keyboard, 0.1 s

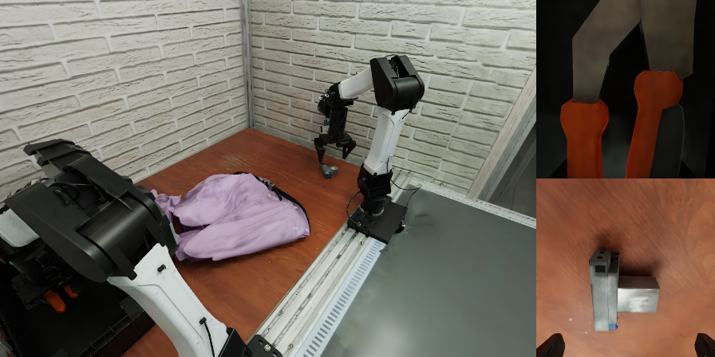R 240 533 890, 1 100 0, 98 -1 19, 90. L -455 547 355, -20 96 20, 60 -4 80, 65. Camera 606, 0 58 82, 100 0 0

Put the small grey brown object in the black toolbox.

R> f11 L> f6 x40
